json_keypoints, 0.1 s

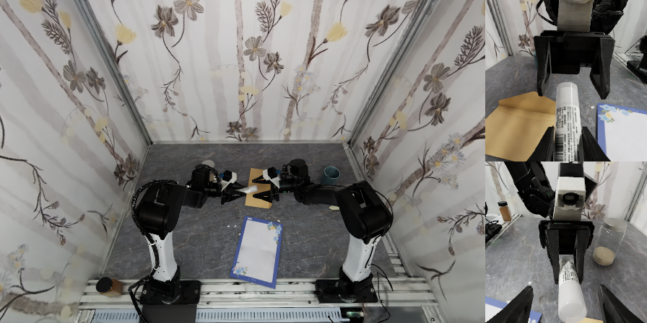R 343 0 156, 0 98 -18, 100 0 3, 61. L 347 53 129, 3 -99 -16, -100 -3 2, 24. Camera -132 57 900, 64 0 -77, -1 -100 0
{"right": {"points": [342.1, -118.4, 177.2, 302.0, -0.2, 155.1, 383.3, -0.2, 157.3]}, "left": {"points": [343.2, 171.1, 147.9, 324.8, 51.8, 129.6, 369.1, 53.3, 128.9]}}

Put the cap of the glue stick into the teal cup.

{"right": {"points": [342.8, -116.7, 175.3, 302.6, 1.2, 153.3, 382.8, 1.3, 153.3]}, "left": {"points": [342.4, 170.5, 150.2, 333.0, 51.6, 133.7, 353.0, 51.7, 133.5]}}
